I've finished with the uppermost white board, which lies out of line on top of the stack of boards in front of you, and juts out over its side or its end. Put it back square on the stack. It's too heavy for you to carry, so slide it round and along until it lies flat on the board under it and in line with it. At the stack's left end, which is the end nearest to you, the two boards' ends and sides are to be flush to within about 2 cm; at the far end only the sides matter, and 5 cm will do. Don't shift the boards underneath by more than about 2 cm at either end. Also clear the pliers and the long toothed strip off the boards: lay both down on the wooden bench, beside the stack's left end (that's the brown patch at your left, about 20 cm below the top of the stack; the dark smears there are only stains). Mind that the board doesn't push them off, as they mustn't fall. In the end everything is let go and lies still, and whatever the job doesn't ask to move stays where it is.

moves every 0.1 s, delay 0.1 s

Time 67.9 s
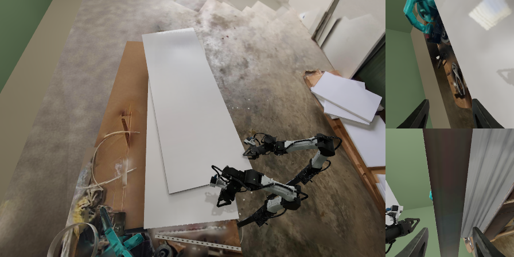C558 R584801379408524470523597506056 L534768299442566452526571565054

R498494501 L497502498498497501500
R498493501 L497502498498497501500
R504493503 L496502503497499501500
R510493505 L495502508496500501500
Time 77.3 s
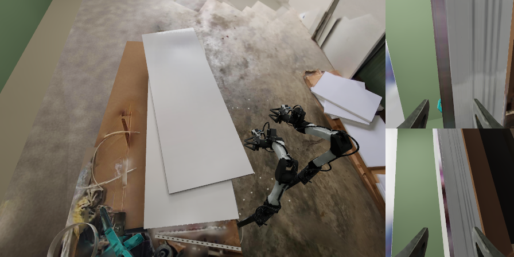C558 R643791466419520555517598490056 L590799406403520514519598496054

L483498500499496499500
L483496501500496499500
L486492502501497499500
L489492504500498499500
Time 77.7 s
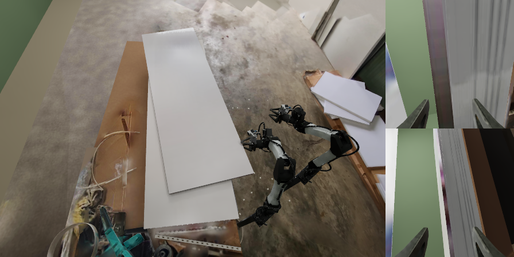C558 R643791466419519555517598491056 L584800404402520508519598496054

L495494505500499499460
L499495505499500499460
L501495505499501499464
L502498504499502497478
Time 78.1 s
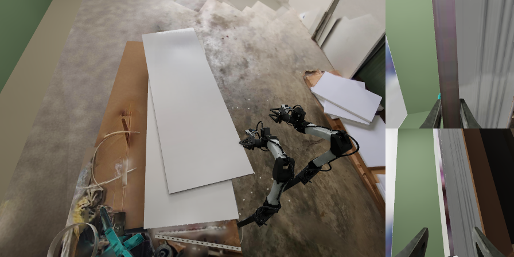C558 R643791466419519555517598491056 L582799404402518506518598499022

L502498504498502497478
L502498504498502497478
L501497497495501499490
L500495490492500500490
L496491478488499503490
L493487467484497505490
L490484456479496507490
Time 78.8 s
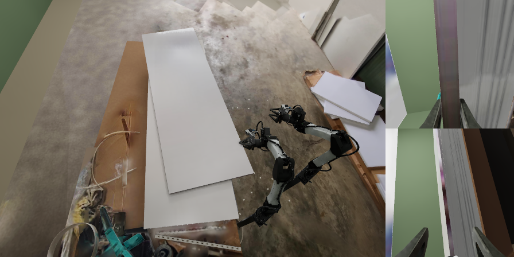C558 R643791466419519555517598491056 L582799404402517506517599500022

L487481445475495507490
L485482435475495506490
L483482430475494503490
L483483429476494501490
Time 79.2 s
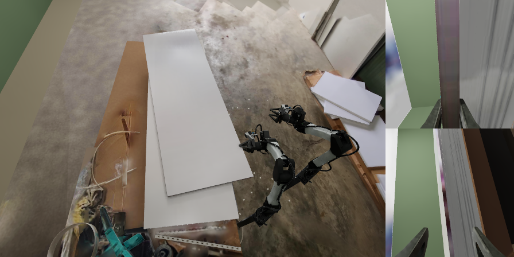C558 R643791466419519555517598491056 L580799397401510502510599500021

L483483432476494500490
L483483432476494500490
L483483432477493499490
L483484433477493499490
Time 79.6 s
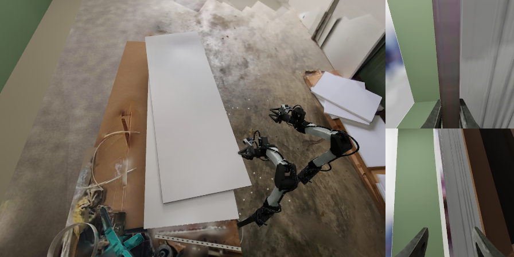C558 R643791466419519555517598491056 L577799383400509498509600499021

L484483435477492499490
L485483434477492499490
L485483434477492498490
L485484432477491498490
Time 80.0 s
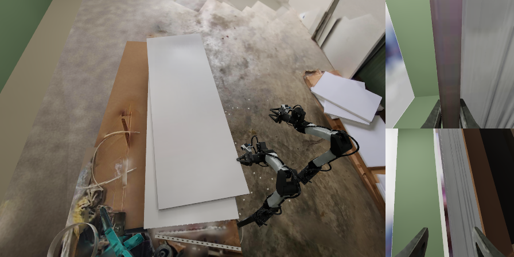C558 R643791466419519555517598491056 L573799373401509493509600499021

L486484432477490498490
L486484433477489498490
L487483435477489499490
L488483433477488498490
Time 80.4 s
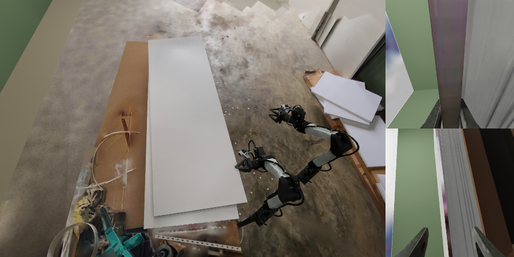C558 R643791466419519555517598491056 L569799359402510484510599501021

L489483432477487498490
L492483442477489498490
L495483448477490498490
L497482452478491498490
